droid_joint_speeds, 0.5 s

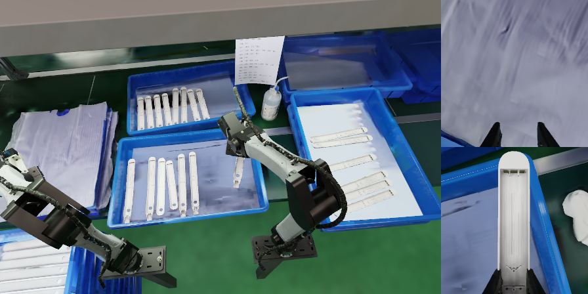R joints 26 86 62 -43 19 38, 329 -151 145, 47 -14 -87, -27 -96 1, 25. L joints 55 95 75 -44 14 25, 258 555 165, 43 21 -88, 46 -89 1, 36. Camera -170 -40 939, 54 -4 -84, -10 -100 -2

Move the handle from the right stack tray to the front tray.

[0.28, 0.16, -0.02, 0.17, 0.01, 0.03, 0.85, 0.00, 0.00, 0.00, 0.00, 0.00, 0.00, 0.63]
